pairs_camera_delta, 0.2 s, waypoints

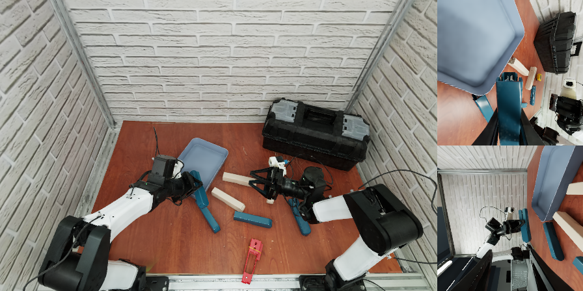R 117 112 809, -96 -22 18, -1 65 76, 57. L -77 145 859, 60 9 79, 68 -58 -45, 25. Camera 877, 1 -64 -77

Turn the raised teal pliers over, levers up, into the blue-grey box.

R: position x=-3 y=-2 z=-3 rotation rx=+0.7 ry=-0.4 rz=+0.2 grip=-1 | L: position x=+58 y=-57 z=-25 rotation rx=+7.5 ry=+16.6 rz=-14.3 grip=-25
